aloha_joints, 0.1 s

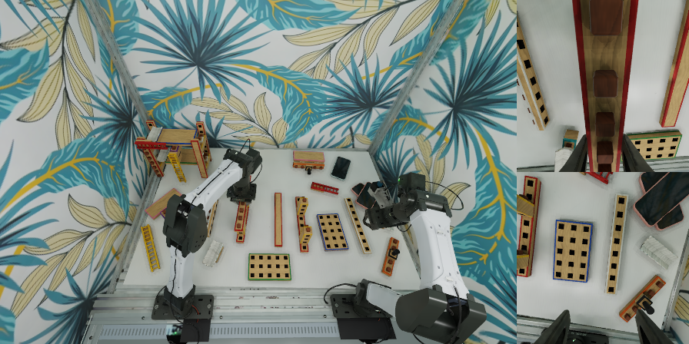R joints -17 67 69 -74 -8 -26, 232 -352 198, 31 5 -95, 17 -98 1, 64. L joints -31 115 107 -81 0 -24, 334 110 143, 0 0 -100, -11 -99 0, 31. Camera -114 65 896, 62 -2 -78, -1 -100 2
[-0.536, 2.002, 1.872, -1.420, -0.006, -0.419, 0.33, -0.297, 1.169, 1.203, -1.297, -0.137, -0.456, 0.69]

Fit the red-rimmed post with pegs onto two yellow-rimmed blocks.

[-0.573, 2.042, 1.946, -1.453, -0.007, -0.473, 0.00, -0.297, 1.169, 1.203, -1.297, -0.137, -0.456, 0.69]
